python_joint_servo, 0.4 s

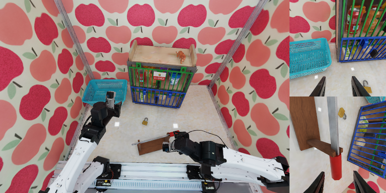R joints 77 51 47 -52 34 -44, 155 -118 182, 66 27 -70, 68 16 71, 50. L joints -13 50 48 -17 1 -1, 318 230 284, 91 -22 -34, -24 -97 0, 41. Camera -94 55 867, 62 1 -78, 2 -100 0
right.servo_j([1.336, 0.894, 0.828, -0.912, 0.594, -0.760])
right.gripper.move(0.050)
left.servo_j([-0.231, 0.868, 0.830, -0.299, 0.011, -0.012])
left.gripper.move(0.041)

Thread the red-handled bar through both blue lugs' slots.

right.servo_j([1.345, 0.875, 0.814, -0.953, 0.605, -0.760])
left.gripper.move(0.042)
